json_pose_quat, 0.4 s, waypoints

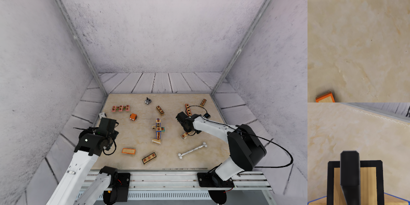R 320 -285 130, 43 -75 -50, -88 -48 -4, 31. L 195 318 191, 45 22 -86, 84 -42 34, 51. Camera -43 62 784, 65 0 -76, 0 -100 0
{"right": {"position": [0.320, -0.285, 0.130], "rotation": [0.240, 0.740, -0.451, 0.437], "gripper": 0.031}, "left": {"position": [0.195, 0.318, 0.191], "rotation": [0.035, 0.801, 0.539, 0.259], "gripper": 0.051}}

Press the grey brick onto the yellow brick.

{"right": {"position": [0.313, -0.293, 0.132], "rotation": [0.273, 0.720, -0.436, 0.465], "gripper": 0.000}, "left": {"rotation": [0.036, 0.801, 0.538, 0.260], "gripper": 0.052}}
